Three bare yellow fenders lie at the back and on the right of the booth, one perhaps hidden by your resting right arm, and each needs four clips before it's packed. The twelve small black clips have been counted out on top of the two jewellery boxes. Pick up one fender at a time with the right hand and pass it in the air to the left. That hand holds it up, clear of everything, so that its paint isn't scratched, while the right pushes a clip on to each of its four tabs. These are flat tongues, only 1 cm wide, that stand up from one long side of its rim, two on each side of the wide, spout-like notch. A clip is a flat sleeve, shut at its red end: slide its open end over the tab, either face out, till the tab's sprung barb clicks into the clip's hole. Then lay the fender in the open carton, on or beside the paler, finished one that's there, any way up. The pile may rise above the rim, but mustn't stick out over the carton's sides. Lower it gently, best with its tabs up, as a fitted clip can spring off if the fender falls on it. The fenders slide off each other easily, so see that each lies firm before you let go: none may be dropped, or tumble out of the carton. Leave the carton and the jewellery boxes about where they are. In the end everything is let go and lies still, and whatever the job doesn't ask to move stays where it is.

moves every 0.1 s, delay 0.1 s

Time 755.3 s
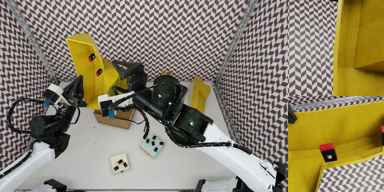C550 R477586346427494568517402510094 L443600359539442571590507456003

R530521512489510515500 L499524524482497506497
R529523512489510515500 L497523525482496506497
R528524513489510515500 L496520523483495505497
R529525513488510514500 L497519522483495505497
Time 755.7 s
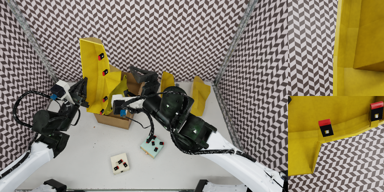C550 R486596350436495577529406518094 L443608365541458581590506457003

R530524513488510515500 L496519522483495505497
R529524512489510515500 L496519522483495505497
R529526512489510515500 L496521524483495506497
R528528513488510514500 L497525525482495506497
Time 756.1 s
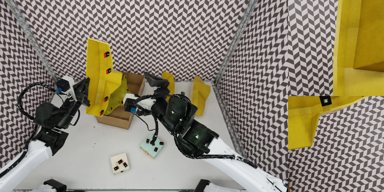C550 R496606355446498584541412524094 L443614370540473588591504459003

R528528513488510514500 L497526525482495506497
R527528512488510514500 L496526524482495506497
R527530512488509514500 L496524524483495506497
R527529512489509514500 L495521523483495506497
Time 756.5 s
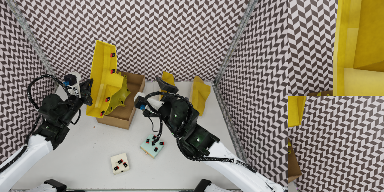C550 R506617359457503590553420528094 L443622377538492592593503462003

R527530512489509514500 L495521522483496506497
R526530511489509514500 L495522522483496506497
R525529511489509514500 L495522521484496506497
R524530511489509514500 L496523521483496506497
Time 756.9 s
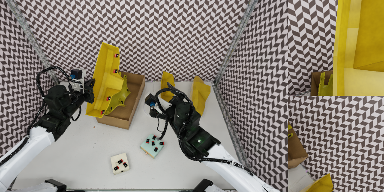C550 R516627364468510594564429529094 L443629383535511593594502465003

R525531511489509514500 L496524521483495506497
R524531510489508514500 L496522520484495506497
R523531510489508514500 L495522520484495506497
R522531510489508514500 L495523520484496506497
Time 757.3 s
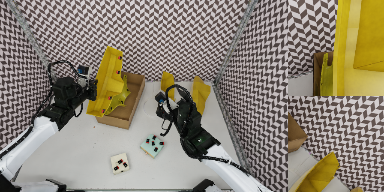C550 R526638368480517596575440526094 L443636389530529591595503467003

R520532510489507514500 L495522520484496505497
R519536511488506514500 L494522519484495505497
R519538512487506513500 L494523519483495506497
R518538512487506513500 L495523518483495506497
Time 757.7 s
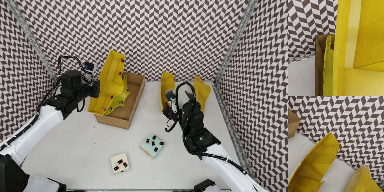C550 R536647372489525596584451522094 L443643395526545586595504470003

R518538511487506513500 L494524518483495505497
R518540511487506514500 L493526517482495505497
R519540511487506514500 L493527517482495505497
R518540511488506514500 L493528517482495505497
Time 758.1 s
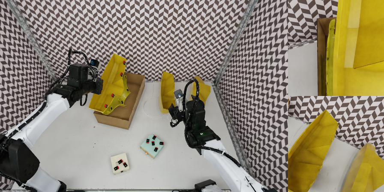C550 R545658376497535594591462517094 L443649401520559578596505472003

R518538511488506514500 L494529516481495505497
R517537511489506514500 L494530515481494505497
R518537512489507514500 L495531517484495504497
R518536512489507514500 L496533518487495503497
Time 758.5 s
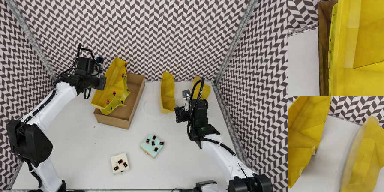C550 R554670380503546589596474510094 L443656407514571569596506473003

R518535512489507514500 L496534519490496502497
R518532513490507514500 L496525514493496501497
R518528515491507514500 L495515508496497501497
R517524517492507514500 L495505503498497500497
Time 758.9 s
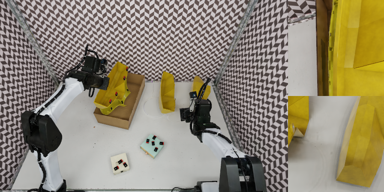C550 R563684383508558581599485502094 L443664411511576563596507474003

R517524518492508514500 L495500503
R517526517492507514500 L496500503
R515525514491507513500 L496499503
R509520510493505511500 L496500503
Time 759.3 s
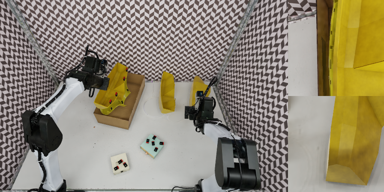C550 R571692387510565575599495491094 L443663412511576564597507475003

R505517508494503510500 L497503502
R503516506494502509500 L498506501
R504516505493502508500 L500507499
R503515504494502508500 L501504499
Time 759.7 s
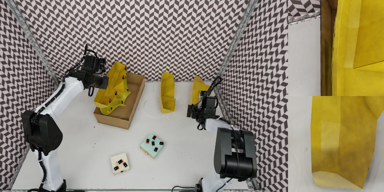C550 R575696390510569572599500486094 L442664412510577563597506477003

R501513503494501507500
R500512502495501507500
R499512502495501506500
R500512502495501506500
